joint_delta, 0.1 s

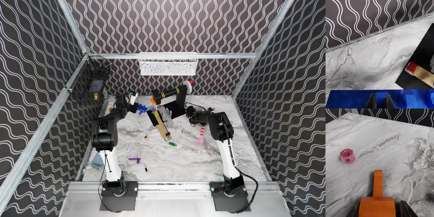R joints 18 141 94 -30 65 77, 491 -299 12, 37 -83 -42, -91 -41 0, 47. L joints 3 115 76 2 25 17, 544 264 119, 74 -38 -55, -45 -89 1, 10. Camera -125 62 900, 63 0 -78, 0 -100 0

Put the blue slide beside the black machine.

R500500500500500500499 L484410418510522515490
